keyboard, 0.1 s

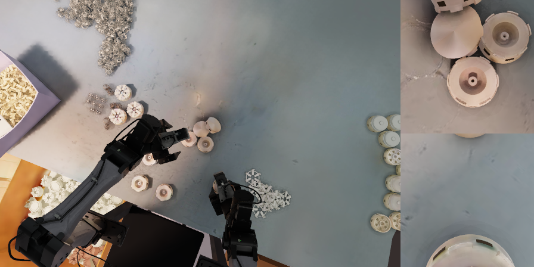R 78 831 -107, -18 85 50, 93 -1 36, 62. L -93 800 59, 52 83 18, 30 2 -95, 91. Camera 897, 0 99 10, 100 0 0

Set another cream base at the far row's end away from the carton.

R> f13 s3 k1 x11 L> a1 r3 w2
